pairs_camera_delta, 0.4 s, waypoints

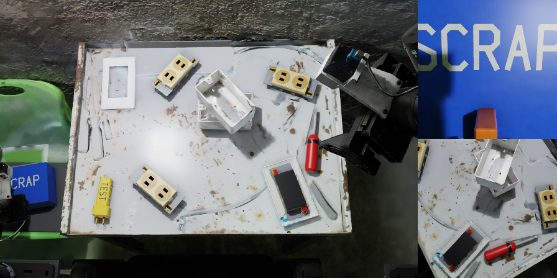R 183 -31 603, -48 0 88, 48 -84 26, 95. L -497 174 1176, -1 1 100, 99 -15 1, 34. Camera 1504, -3 -31 -95

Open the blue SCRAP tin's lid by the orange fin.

R: position x=+0 y=+0 z=+0 | L: position x=+0 y=+0 z=+0 rotation rx=-0.3 ry=-0.4 rz=-0.1 grip=-5
